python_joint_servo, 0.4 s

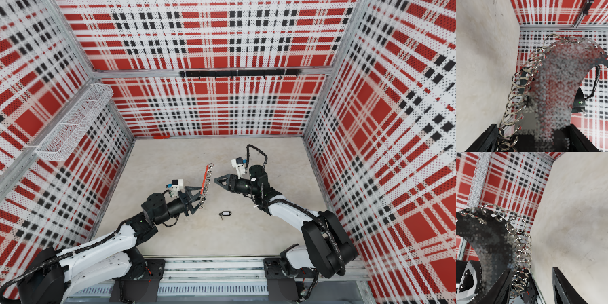R joints 28 79 38 25 -41 55, 288 -25 206, 32 92 -22, 31 -32 -89, 44. L joints -43 56 22 26 14 -88, 226 42 215, 54 -83 -15, 9 -12 99, 71. Camera -121 -71 894, 64 1 -77, 0 -100 -2
right.servo_j([0.483, 1.376, 0.659, 0.428, -0.723, 0.953])
right.gripper.move(0.044)
left.servo_j([-0.748, 0.980, 0.375, 0.457, 0.236, -1.538])
left.gripper.move(0.071)

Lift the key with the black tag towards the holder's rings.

right.servo_j([0.507, 1.439, 0.708, 0.158, -0.668, 0.432])
left.servo_j([-0.915, 1.067, 0.322, 0.794, -0.115, -1.283])
left.gripper.move(0.040)
